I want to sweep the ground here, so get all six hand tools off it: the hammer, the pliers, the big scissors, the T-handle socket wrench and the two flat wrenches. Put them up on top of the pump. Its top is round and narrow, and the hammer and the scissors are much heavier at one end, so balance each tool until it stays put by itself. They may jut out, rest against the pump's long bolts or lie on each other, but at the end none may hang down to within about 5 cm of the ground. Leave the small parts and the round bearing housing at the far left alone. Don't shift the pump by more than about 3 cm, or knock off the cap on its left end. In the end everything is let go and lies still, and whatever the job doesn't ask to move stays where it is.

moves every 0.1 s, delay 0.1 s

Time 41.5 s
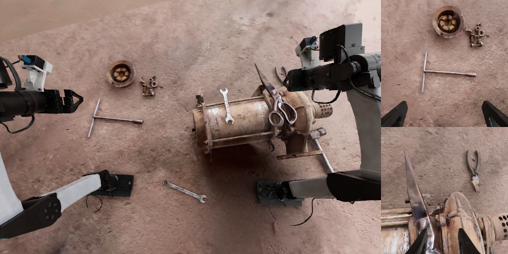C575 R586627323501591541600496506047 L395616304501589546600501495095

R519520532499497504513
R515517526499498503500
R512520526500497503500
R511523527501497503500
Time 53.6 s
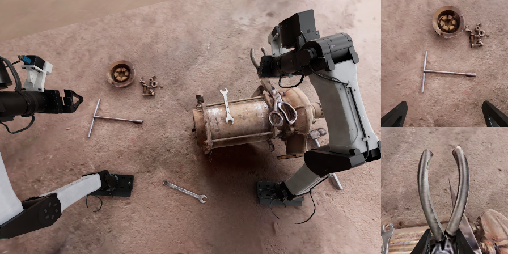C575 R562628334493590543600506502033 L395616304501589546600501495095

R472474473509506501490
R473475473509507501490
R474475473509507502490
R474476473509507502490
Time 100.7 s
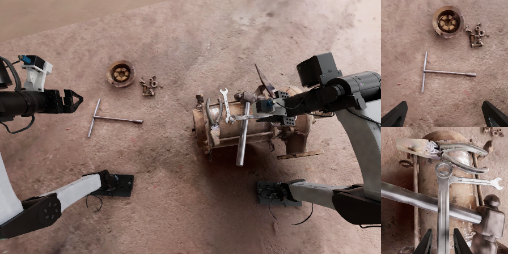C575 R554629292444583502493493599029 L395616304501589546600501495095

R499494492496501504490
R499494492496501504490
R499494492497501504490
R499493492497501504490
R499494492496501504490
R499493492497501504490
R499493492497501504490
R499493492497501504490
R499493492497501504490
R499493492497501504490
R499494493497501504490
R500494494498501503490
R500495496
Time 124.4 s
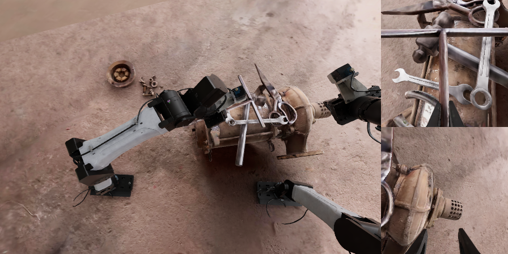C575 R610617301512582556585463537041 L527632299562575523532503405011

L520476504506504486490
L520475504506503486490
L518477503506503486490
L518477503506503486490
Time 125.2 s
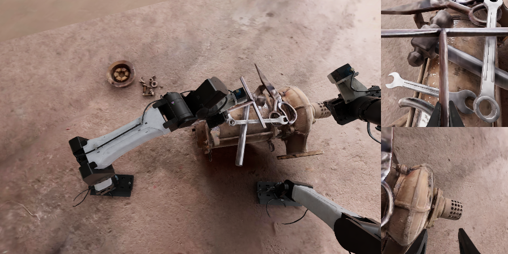C575 R610617301512582556585463537041 L529635300564574522531502405011

L509482501504502492490
L507485500503502493490
L507486500503502494490
L506489500503502494490
L505492499502502495490
L505493499502502496490
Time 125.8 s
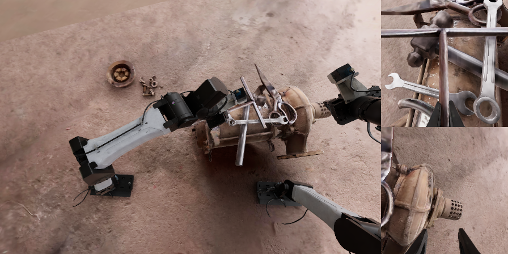C575 R610617301512582556585463537041 L529635300564574522531502405011

L504496499501502497490
L503499498501502498490
L503500498
L502503498500502499490
L501506497500502500490
L501507497
L500500500500500500490
hold
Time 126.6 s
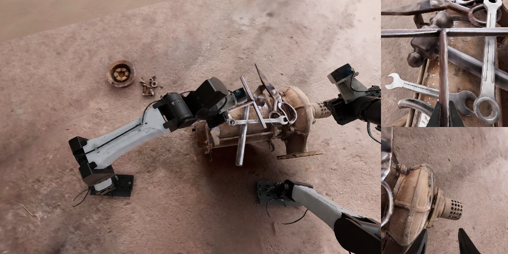C575 R610617301512582556585463537041 L529635300564573522531502405011

hold
hold
L500499500500500500525
L500497499500500500525
L501493500500500499518
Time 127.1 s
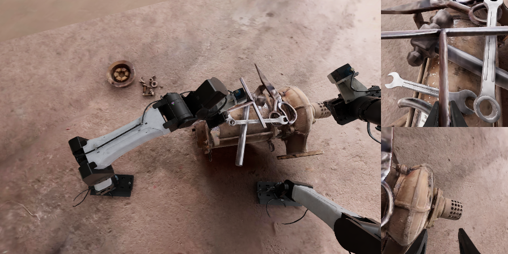C575 R610617301512582556585463537041 L528636299562575522531502405034

L504486501
L506478502502500496500
L507475502502500497500
L503474500
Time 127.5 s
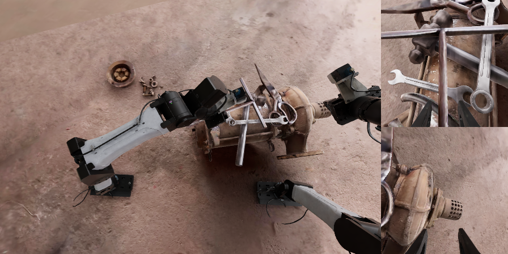C575 R610617301512582556585463537041 L528632299563575522531502405034

L498475498
L489472493
L485466491
L489475494
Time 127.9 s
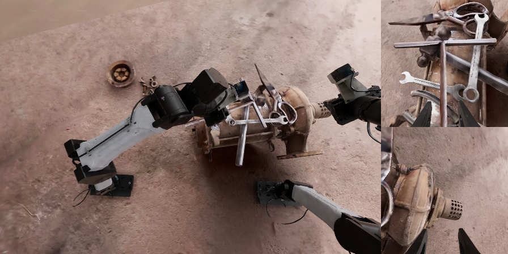C575 R610617301512582556585463537041 L526623298563574523531503405034

L494484497
L498495499
L500497500
L503494502501501497500
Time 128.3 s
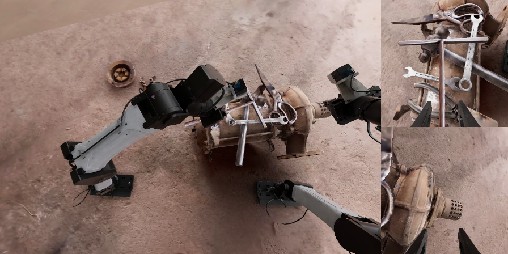C575 R610617301512582556585463537041 L523619296562576522531502405034

L504493502501501496500
L504493502501501496500
L504493502501501496500
L504493502501501496500
L504493502501501496500
L505493502501501496500
L505493501501501496500
L505493501501501496500
L505493501501501496500
L504494501501501497500
L504494501501501497500
L504494501501501497500
L504494501501501497500
L504494501501501497500
L504494501501501497500
L504494501501501497500
L504494501501501497500
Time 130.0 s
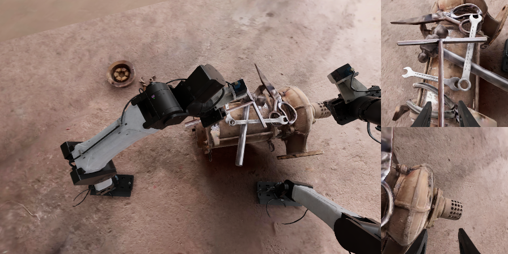C575 R610617301512582556585463537041 L523619296562575521530502405034

L503495501
L502496500
L501497500
L501497500
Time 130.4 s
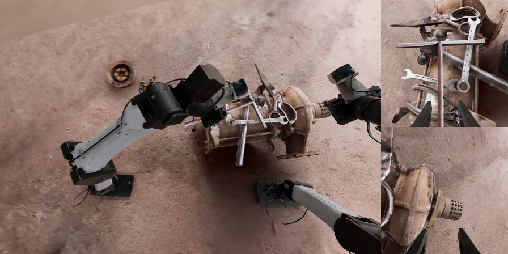C575 R610617301512582556585463537041 L524618296564574521530502405034

L501498500
hold
hold
hold
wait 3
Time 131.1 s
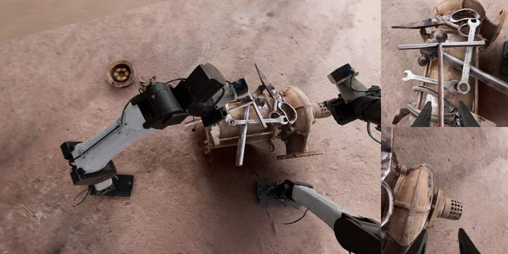C575 R610617301512582556585463537041 L524618296564574522530502405034

hold
hold
hold
L499499500
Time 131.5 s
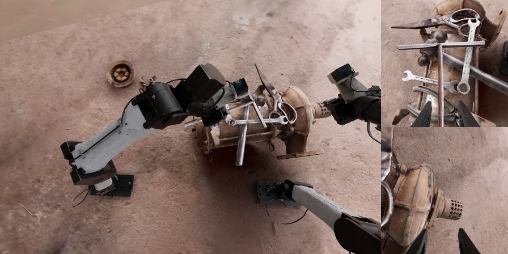C575 R610617301512582556585463537041 L524618296564574521530502405034

L499498500
L499498500
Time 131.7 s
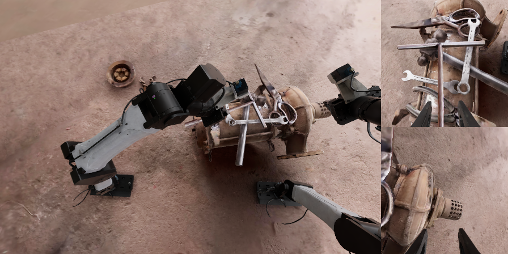C575 R610617301512582556585463537041 L525618296564574521530502405034

done
